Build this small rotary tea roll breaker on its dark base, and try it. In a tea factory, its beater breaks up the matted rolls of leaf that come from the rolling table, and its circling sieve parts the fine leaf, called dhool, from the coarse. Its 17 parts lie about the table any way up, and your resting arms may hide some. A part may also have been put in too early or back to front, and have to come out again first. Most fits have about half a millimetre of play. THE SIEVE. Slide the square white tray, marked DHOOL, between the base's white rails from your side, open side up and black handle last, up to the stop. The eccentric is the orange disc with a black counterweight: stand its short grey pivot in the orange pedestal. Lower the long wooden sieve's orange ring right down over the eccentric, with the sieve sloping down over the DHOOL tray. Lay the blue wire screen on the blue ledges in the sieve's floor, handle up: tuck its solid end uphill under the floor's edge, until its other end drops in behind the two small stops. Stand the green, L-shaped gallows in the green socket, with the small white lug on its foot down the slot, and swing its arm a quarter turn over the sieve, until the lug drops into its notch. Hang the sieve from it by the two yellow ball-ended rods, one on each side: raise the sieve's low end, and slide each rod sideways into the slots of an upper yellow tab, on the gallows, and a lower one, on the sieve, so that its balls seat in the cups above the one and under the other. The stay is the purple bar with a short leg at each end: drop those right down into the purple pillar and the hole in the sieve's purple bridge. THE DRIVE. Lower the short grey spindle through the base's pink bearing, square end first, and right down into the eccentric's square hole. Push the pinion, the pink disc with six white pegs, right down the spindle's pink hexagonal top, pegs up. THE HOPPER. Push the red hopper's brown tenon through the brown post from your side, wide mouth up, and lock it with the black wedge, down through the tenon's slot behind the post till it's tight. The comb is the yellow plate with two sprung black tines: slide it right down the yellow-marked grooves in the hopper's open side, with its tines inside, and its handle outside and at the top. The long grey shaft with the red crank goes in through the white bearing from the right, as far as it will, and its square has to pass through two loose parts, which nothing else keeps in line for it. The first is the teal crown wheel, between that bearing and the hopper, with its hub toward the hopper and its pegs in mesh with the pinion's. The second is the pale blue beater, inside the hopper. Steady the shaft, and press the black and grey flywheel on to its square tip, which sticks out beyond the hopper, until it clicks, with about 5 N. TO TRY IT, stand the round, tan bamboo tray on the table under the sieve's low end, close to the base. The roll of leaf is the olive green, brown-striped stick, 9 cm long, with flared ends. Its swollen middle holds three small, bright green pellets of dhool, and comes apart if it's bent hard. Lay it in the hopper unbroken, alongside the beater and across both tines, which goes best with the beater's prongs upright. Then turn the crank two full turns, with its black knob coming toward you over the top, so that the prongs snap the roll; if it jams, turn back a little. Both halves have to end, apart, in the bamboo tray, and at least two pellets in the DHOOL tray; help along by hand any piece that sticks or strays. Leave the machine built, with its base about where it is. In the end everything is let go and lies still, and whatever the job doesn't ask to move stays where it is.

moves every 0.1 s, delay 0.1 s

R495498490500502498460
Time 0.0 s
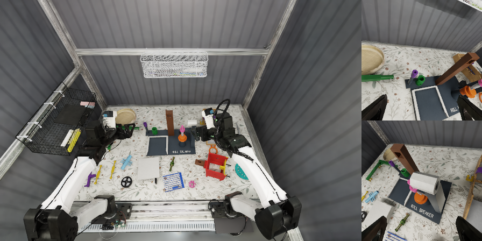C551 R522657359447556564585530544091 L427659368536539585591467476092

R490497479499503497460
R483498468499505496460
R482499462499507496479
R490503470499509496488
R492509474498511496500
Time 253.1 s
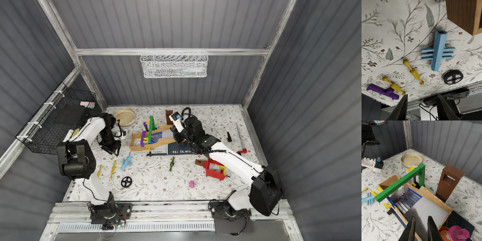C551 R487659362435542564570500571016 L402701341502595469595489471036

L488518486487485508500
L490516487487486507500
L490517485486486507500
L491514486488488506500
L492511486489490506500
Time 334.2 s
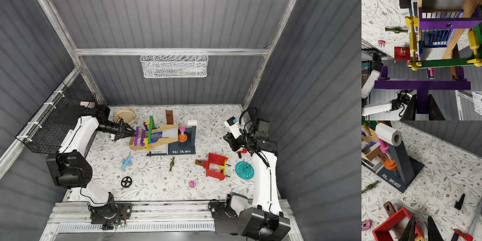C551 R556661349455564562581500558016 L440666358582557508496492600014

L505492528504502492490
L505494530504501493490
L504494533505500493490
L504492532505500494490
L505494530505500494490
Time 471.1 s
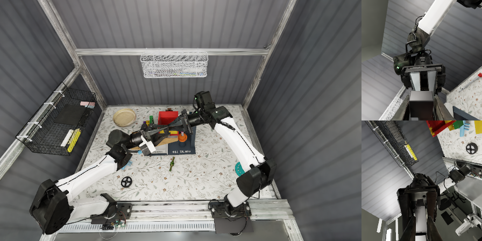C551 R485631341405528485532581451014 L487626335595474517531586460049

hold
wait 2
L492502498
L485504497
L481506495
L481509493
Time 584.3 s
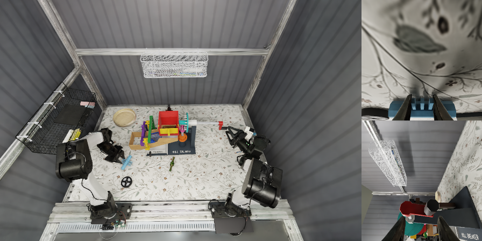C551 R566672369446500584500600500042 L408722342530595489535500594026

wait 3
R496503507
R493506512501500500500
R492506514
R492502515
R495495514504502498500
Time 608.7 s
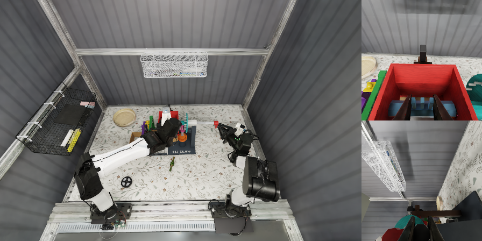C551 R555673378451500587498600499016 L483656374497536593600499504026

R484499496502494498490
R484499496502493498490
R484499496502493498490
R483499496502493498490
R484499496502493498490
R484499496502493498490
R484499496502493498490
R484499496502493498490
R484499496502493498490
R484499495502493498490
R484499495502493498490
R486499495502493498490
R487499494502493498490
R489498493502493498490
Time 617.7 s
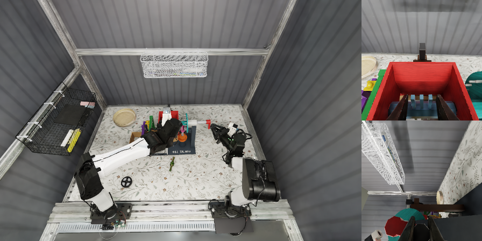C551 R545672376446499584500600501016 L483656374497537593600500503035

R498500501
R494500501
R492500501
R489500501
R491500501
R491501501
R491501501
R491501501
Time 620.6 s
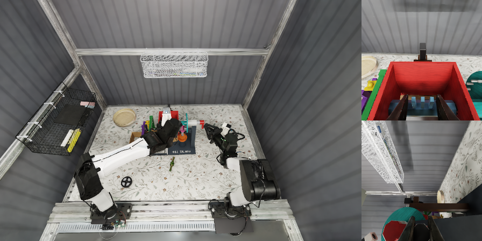C551 R535672377447500585500600500016 L483656373497537593600500503035

R496500499
R494500499
R492500499
R491500499
R491500500
R491500500
R491500500
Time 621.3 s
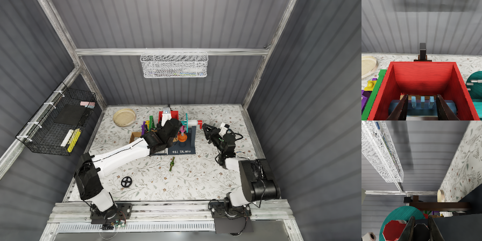C551 R532672376447500585500600500016 L483656373497537593600500503035

R491500501
R493500501
R496500501
R496500501
R496500501
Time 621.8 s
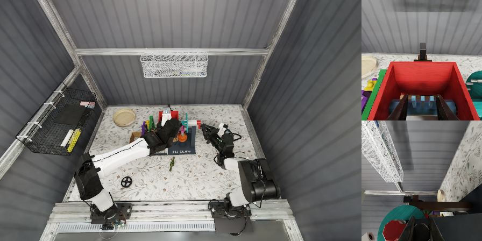C551 R531672377448500585500600500016 L483656373497537593600500503035

R496500501
R496500501
R496500501
R496500501
R496500501
R497500501
R497500501
R497500501
R496500501
R497500501 L501496490
R497500500 L501492479
R497500500 L500484472
R497500500 L499477468
R497500500 L496472478
R497500500 L494468488499497501500
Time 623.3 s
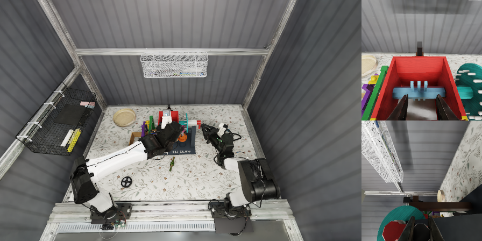C551 R531672377448500585500600500016 L484651365499537593600499501035

R497500500 L492473493497497501500
R497500500 L491483493496498502500
R497500500 L491496490493499504500
R497500500 L491502488491501505500
R497500500 L492502486490502504500
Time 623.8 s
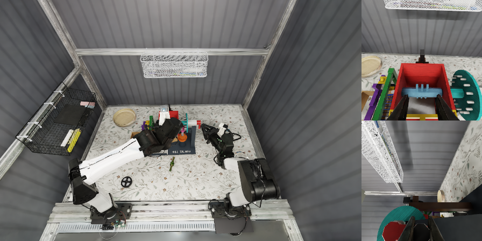C551 R531672377448500586500600500016 L482643363498539592600499503035

R497500499 L493502485490502503500
R497500499 L492502483489502502540
R497500499 L491502481489503502540
R497500499 L489502479488503502531
R497500499 L488503478488503502509
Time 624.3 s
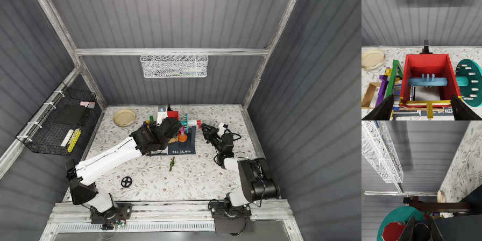C551 R531672377448500586500600500016 L479645359498551586600503501078

R497500499 L486505476487503502505
R497500499 L484508473485504502500
R497499499 L479513468483504503500
R497500499 L475516464481505503500
R497500499 L479514471484503503500
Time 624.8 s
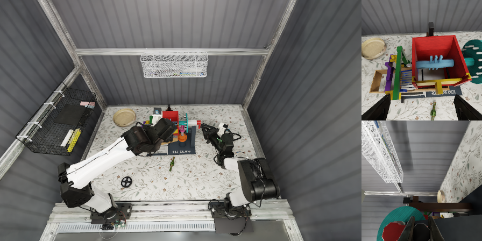C551 R531672377448500586500600500017 L473646350501563577600503496082

R497499499 L476522470483503504500
R497500499 L475529469482504505500
R497500499 L471534466480504506500
R497500499 L468532467480504505500
R497499498 L469531468480504505500
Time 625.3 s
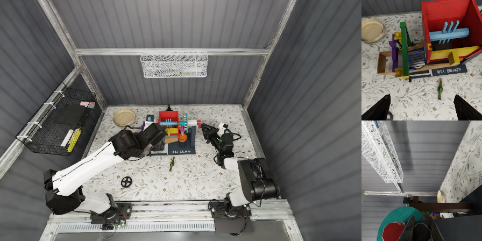C551 R531672377448500586500600500017 L464654339503576564599504491082

R497500498 L469534468480504505500
R497500498 L478527475484504505500
R497500498 L478528475484505505500
R497500498 L477529475484505505500
R497500498 L472534473483505505500
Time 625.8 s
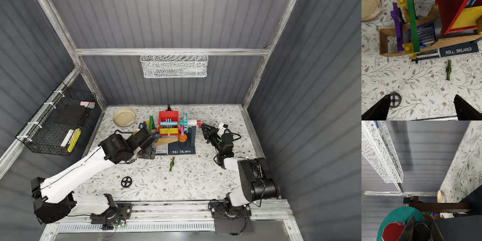C551 R531672377448500586500600500017 L454664331503587550599504488082

R497500498 L479526478486505504500
R497500498 L480526478486506504500
R497500498 L479529478484506505500
R497500498 L474536476482506505500
R497500498 L481526481486505504500
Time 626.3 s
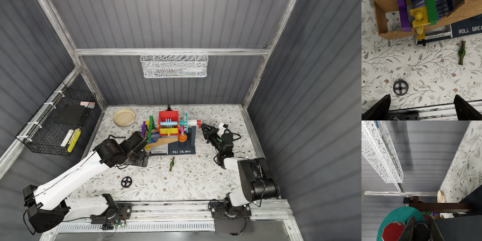C551 R531672377448500586500600500017 L445674324501594535599505485082

R497500498 L481527480486506503500
R497500498 L481529480485507503500
R497500498 L475536478482507504500
R497500498 L482526483485506503500
R497500498 L485526485485507502500
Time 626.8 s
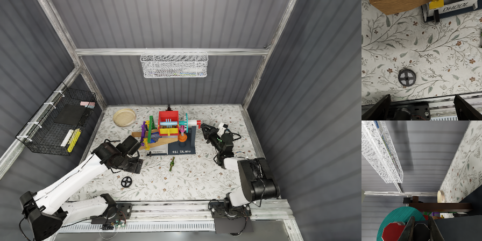C551 R531672377448500586500600500017 L435686318498598519598506481082

R497500498 L484529485484508501500
R497500498 L478536483481507502500
R497500498 L479538484480508503500
R497500498 L483534487480509502500
R497500498 L487531489481509502500
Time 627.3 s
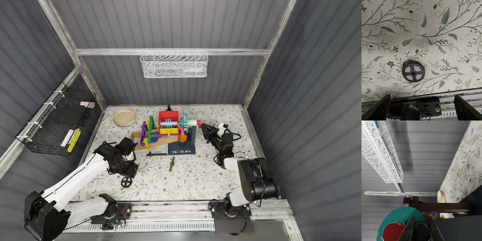C551 R531672377448500586500600500016 L427698314496600501597504477082

R497500498 L490524491485508501500
R497500498 L493519492486507500500
R497500498 L494516493487506500500
R497500498 L494515493487505501500
R497500498 L494514492487505501500
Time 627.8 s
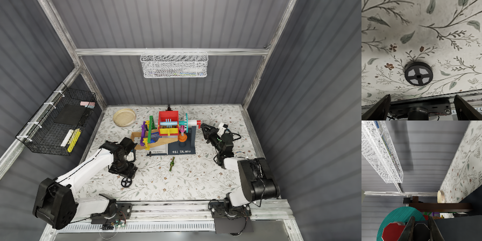C551 R531672377448500586500600500016 L424705314494599490596503472082

R497500498 L495512491488504501500
R497500498 L495511491488503501500
R497500498 L495510490489503501500
R497500498 L495510489488503501500
R497500498 L496507489490502500500
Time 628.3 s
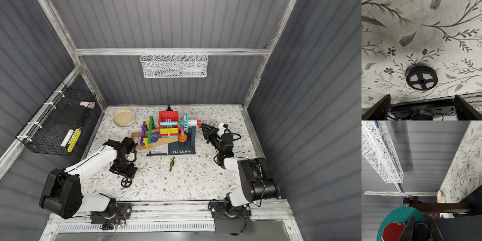C551 R531672377448500586500600500016 L422709315492598483595502469082

R497500498 L497505489491502500500
R497500498 L498503489492501500500
R497500498 L499502489492501500500
R497500498 L499502488492501500500
R497500498 L499502488492501500500
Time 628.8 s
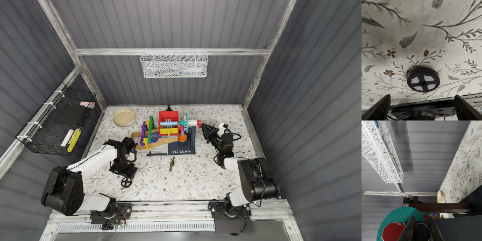C551 R531672377448500586500600500016 L422710315492598481595501468082

R497500498 L498501489493501501500
R497500498 L498500490494500501500
R497500498 L498499492496500501500
R497500498 L499499495
R497500498 L499499497
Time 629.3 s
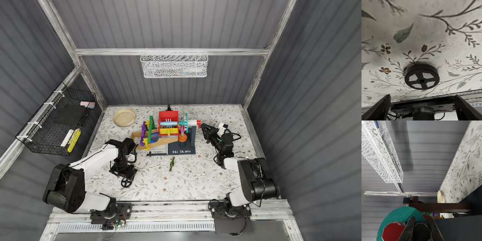C551 R531672377448500586500600500016 L422711313492597476594500467082

R497500498
R497500498
R497500498
R497500498
R497500498
R497500498 L500509499
R497500498 L499517497
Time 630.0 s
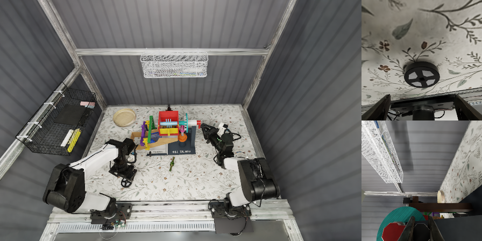C551 R531672377448500586500600500016 L421711312492596474594500467082

R497500498 L499520497
R497500498 L501518503503500499500
R497500498 L502516507504500499500
R497500498 L502515507504500499500
R497500498 L502514506504500499500
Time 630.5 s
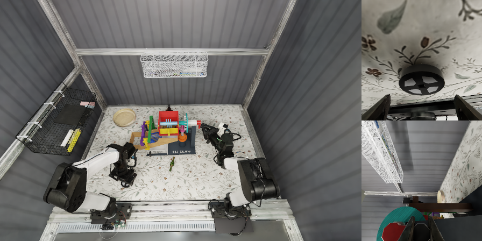C551 R531672377448500586500600500016 L420717308491596472594499467082

R497500498 L501512506504500499500
R497500498 L502512507504500499500
R497500498 L502511507504500499500
R497500498 L502510506503500499500
R497500498 L501507507503500499500
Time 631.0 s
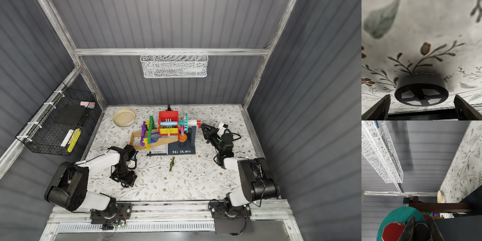C551 R531672377449500586500600500016 L420721307491596473594499467082

R497500498 L502505507503500499500
R497500498 L502503507
R497500498 L502503506
R497500498 L502502506
R497500498 L502502505
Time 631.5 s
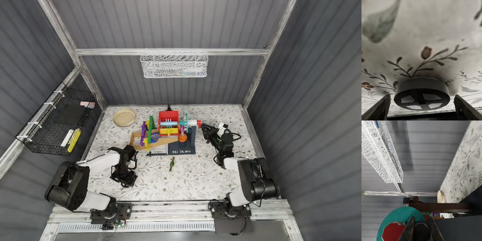C551 R531672377449500586500600500016 L420722308492596474594499467082

R497500498 L501502504
R497500498 L501502503
R497500498 L500501502
R497500498
R497500498
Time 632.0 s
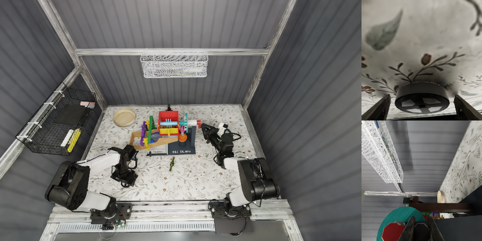C551 R531672377449500586500600500016 L420722309492597476594500467082

R497500498
R497500498
R497500498 L500500500500500500460
R497500498 L500500500500500500460
R497500498 L501500500500500500460
R497500498 L501500500500500500460
R497500498 L501500500500500500460
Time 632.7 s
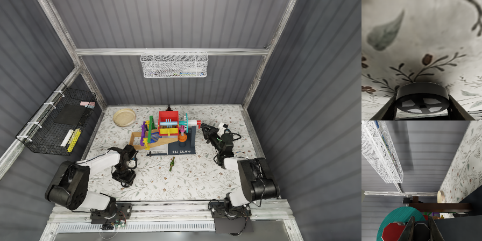C551 R531672377449500586500600500016 L420722309492597476594500467061

R497500498 L501500500500500500460
R497500498
R497500498
R497500498
R497500498
R497500498
R497500498
R497500498
R497500498
R497500498
R497500498
R497500498
R497500498
R497500498
R497500498 L500489500
R497500498 L500477500
R497500498 L500466501501501499490
R497500498 L500459501503502498490
R497500498 L501459503507507493490
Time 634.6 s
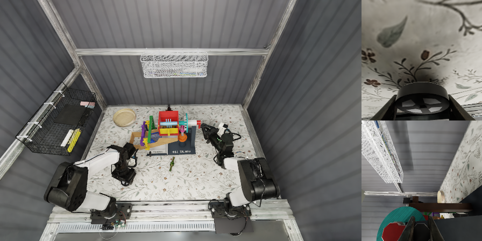C551 R531672377449500586500600501016 L421718311493597477594499467061

R497500498 L503461504509511490490
R497500498 L505462508511514487490
R497500498 L507462513513516486490
R497500498 L510460518514517485490
R497500498 L512459520515518485490
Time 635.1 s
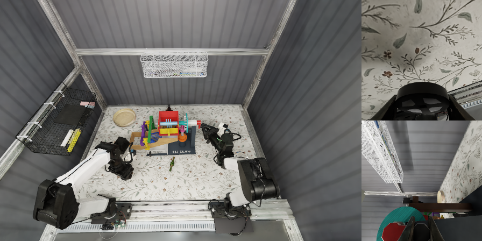C551 R531672377449500586500600501016 L424704316507599492589490455061

R497500498 L514458524516518484490
R497500498 L516457525517519483490
R497500498 L517456527517519483490
R497500498 L519455529518519483490
R497500498 L521455531518519483490
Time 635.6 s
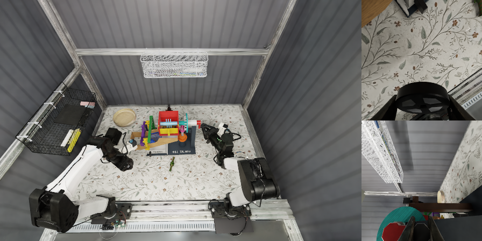C551 R531672377449500586500600501016 L429689327526596507576484437061

R497500498 L522457532518519483490
R497500498 L523458534518519482490
R497500498 L523458535519518482490
R497500498 L524458537520518482490
R497500498 L525458538521518481490
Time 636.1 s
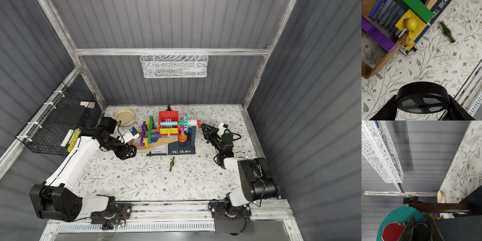C551 R531672377449500586500600501016 L435678338545588514562481423061

R497500498 L525459538522518481490
R497500498 L524459538523518481490
R497500498 L523461537524518481490
R497500498 L523461536524518480490
R497500498 L522464535524518480490
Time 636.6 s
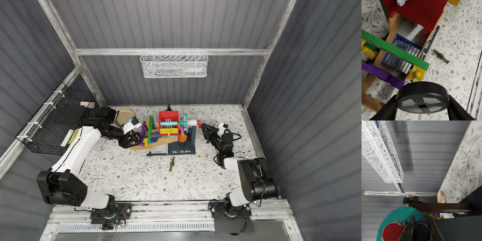C551 R531672377449500586500600501016 L444668353567572519541485410061

R497500498 L521465534525518480490
R497500498 L520467531525517480490
R497500498 L519468529525517480490
R497500498 L517470526526517480490
R497500498 L516472525526517480490
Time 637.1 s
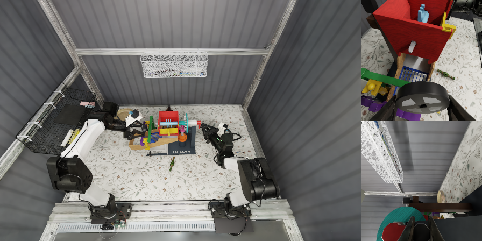C551 R531672377449500586500600501016 L451664364583553517522495403061

R497500498 L514475521526517480490
R497500498 L512476519526517479490
R497500498 L511480515524515482490
R497500498 L511483511522512484490
R497500498 L512486506518509488490
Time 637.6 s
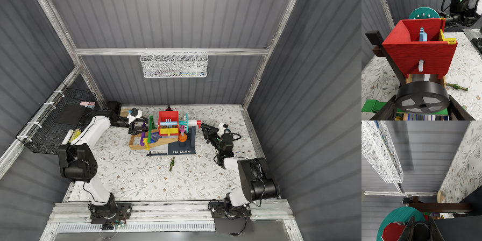C551 R531672377449500586500600501016 L455664371594533510507510401061

R497500498 L512488503514506492490
R497500498 L512493501510504494490
R497500498 L512496499507503496490
R497500498 L511495499506503496490
R497500498 L509493500506502496490
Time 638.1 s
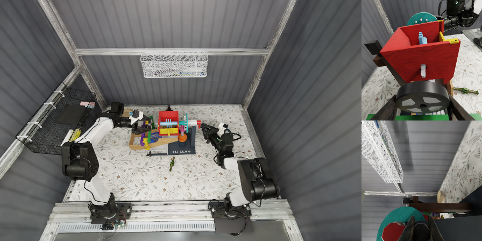C551 R531672377449500586500600501016 L458665372596528509505517402061

R497500498 L509493500505502497490
R497500498 L508493499504502497490
R497500498 L507491498504502497490
R497500498 L504491498504501497490
R497500498 L503491498504501497490
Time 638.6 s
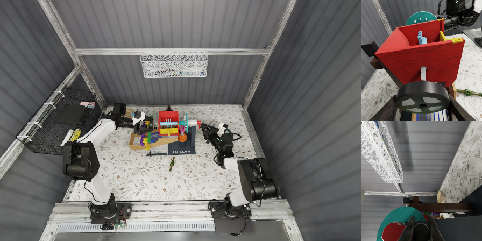C551 R531672377449500586500600501016 L460667373596527509504519402061

R497500498 L503489498504501498490
R497500498 L503487498505502498490
R497500498 L502487497504502498490
R497500498 L502487498504502498490
R497500498 L501488498504501498490
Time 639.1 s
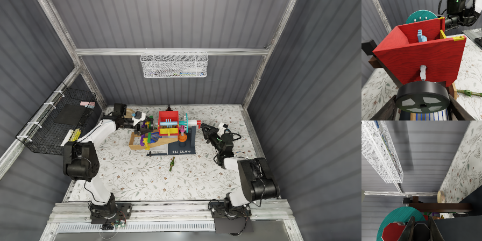C551 R531672377449500586500600501016 L461667372596526509504518402061

R497500498 L501488499504501498490
R497500498 L501489499504501499490
R497500498 L500492499
R497500498 L500496500
R497500498
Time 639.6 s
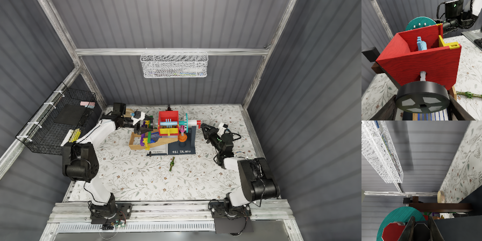C551 R531672377449500586500600501016 L461665372597524509503521402061

R497500498
R497500498
R497500498 L501500499501499501490
R497500498 L503500499503499501490
R497500498 L504501499504499502490
R497500498 L504504499504499502490
R497500498 L504509501501498502490
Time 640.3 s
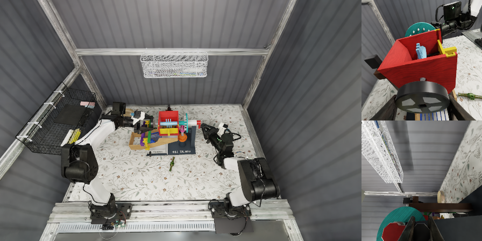C551 R531672377449500586500600501016 L462662371597523509502526404061

R497500498 L504512502499498502490
R497500498 L502512503498497503490
R497500498 L501511503498497503490
R497500498 L499511504498497503490
R497500498 L499510503498497502490
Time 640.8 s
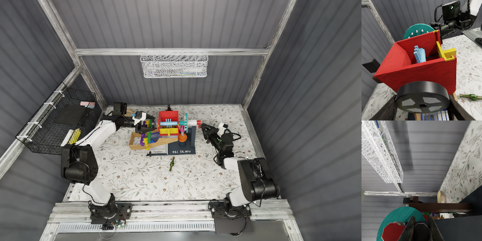C551 R531672377449500586500600501016 L464662371597523509502528404061

R497500498 L499510503498497502490
R497500498 L499510503497497502490
R497500498 L499509502498498502490
R497500498 L499505502
R497500498 L499504501
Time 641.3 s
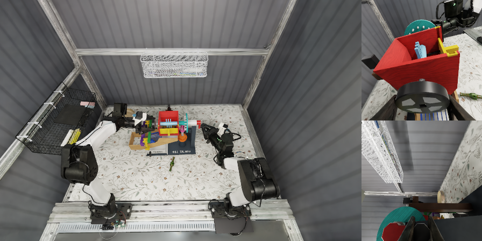C551 R531672377449500586500600501016 L464663372596525510503527404061

R497500498 L500503500
R497500498 L500503500
R497500498
R497500498
R497500498 L502501500
R497500498 L503501500
R497500498 L505501500
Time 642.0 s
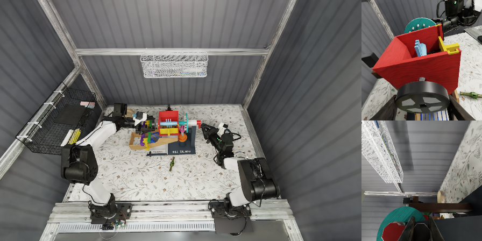C551 R531672377449500586500600501016 L464664372596525511503527404061

R497500498 L505501501
R497500498 L505500501
R497500498 L505500500
R497500498 L505500500
R497500498 L505500499
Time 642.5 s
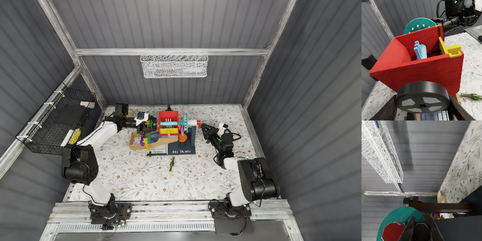C551 R531672377449500586500600501016 L465664372596525511504527404061

R497500498 L504499499
R497500498 L503499499
R497500498 L501499499
R497500498
R497500498
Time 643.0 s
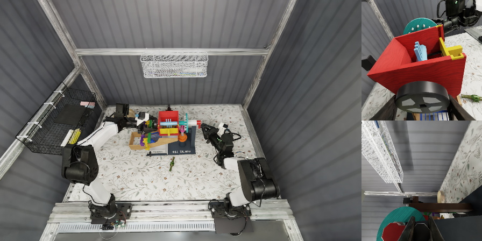C551 R531672377449500586500600501016 L466664372596525511504527404061

R497500498
R497500498
R497500498
R497500498
R497500498
R497500498
R497500498
R497500498
R495500498500497500490 L503499500
R493500497500495500490 L505499500
R491500497500494500490 L507499499501501499490
R488499497500492500490 L508498498
R488500497500492500490 L510498497501503499490
R488500496500492500490 L511497495501504499490
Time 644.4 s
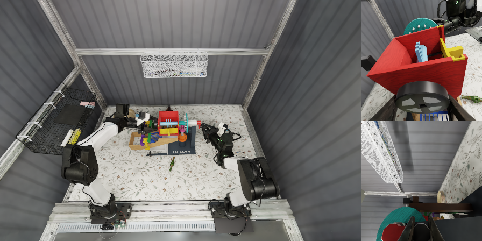C551 R531672378449499586500600501016 L467664372596525511504527404061

R489500495500492500490 L511497494500505498490
R489500494500492500490 L512497493500505498490
R489500494500492500490 L513496492500506498490
R489500494500492500490 L514496491499506497490
R489500494500492500490 L512496491499506497490
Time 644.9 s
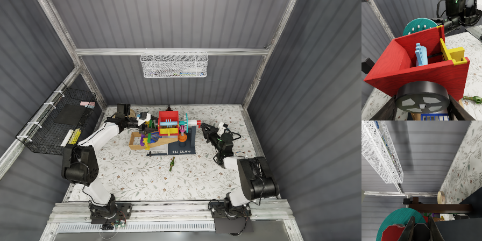C551 R531672378449499586500600501016 L468664372596526511504529404061

R489500494500492500490 L511496491499506497490
R489500494500492500490 L509496491498506497490
R489500494500492500490 L509496491498506497490
R489500494500492500490 L509496491498506497490
R489500494500492500490 L508496491498506497490
R489500494500492500490 L508496491498506497490
R489500494500492500490 L508496492499506497490
R489500494500492500490 L508496492499505497490
R489500494500492500490 L508496492498505497490
R489500494500492500490 L508496492499506497490
R489500494500492500490 L508496492498506497490
R489500494500492500490 L508496492499506497490
R489500494500492500490 L508496492499505497490
R489500494500492500490 L508496492499505497490
